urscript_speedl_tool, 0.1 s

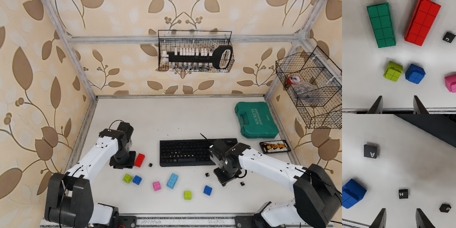R 231 847 300, 1 100 0, 90 -1 43, 36. L -209 802 341, 0 100 -2, 100 0 0, 36. Camera 905, -1 78 63, 100 1 0

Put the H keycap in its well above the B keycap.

speedl(in_tool([-0.013, 0.007, 0.023, 0.00, -0.01, -0.10]), a=5) # right
rq_move(157) # right
speedl(in_tool([0.000, 0.000, 0.000, 0.00, 0.00, 0.00]), a=5) # left
rq_move(158) # left
